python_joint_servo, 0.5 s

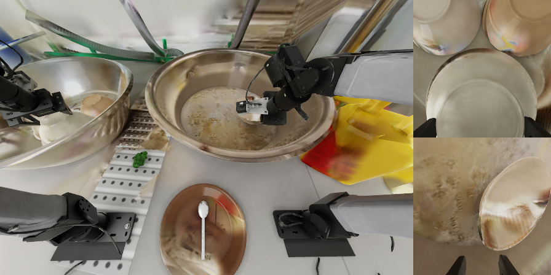R joints 22 81 61 -43 14 -67, 326 -217 132, 49 -6 -87, 87 -6 50, 34. L joints 33 88 73 -49 -1 -1, 307 515 152, 35 25 -90, 56 -83 -2, 86. Camera -17 -2 462, 60 -1 -80, -1 -100 1
right.servo_j([0.387, 1.406, 1.058, -0.744, 0.252, -1.168])
right.gripper.move(0.034)
left.servo_j([0.571, 1.539, 1.270, -0.850, -0.014, -0.018])
left.gripper.move(0.086)

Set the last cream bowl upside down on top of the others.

right.servo_j([0.363, 1.475, 0.961, -0.551, 0.237, -1.190])
right.gripper.move(0.035)
left.servo_j([0.582, 1.567, 1.107, -0.613, -0.007, -0.010])
left.gripper.move(0.045)
